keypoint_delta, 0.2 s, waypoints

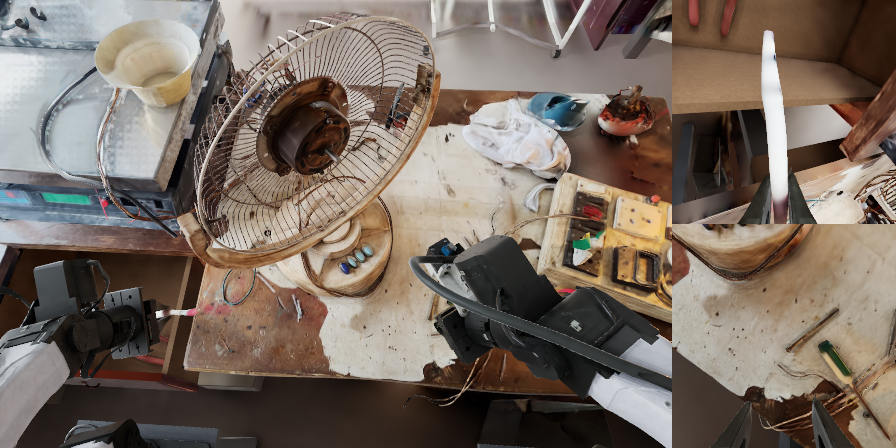R 153 612 149, -22 93 29, 85 4 53, 40. L -316 704 183, 21 89 41, -18 -37 91, 10. Camera 960, -2 89 45, 100 3 0

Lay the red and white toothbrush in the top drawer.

R502509547541518446515506487 L438527529475515479475505498
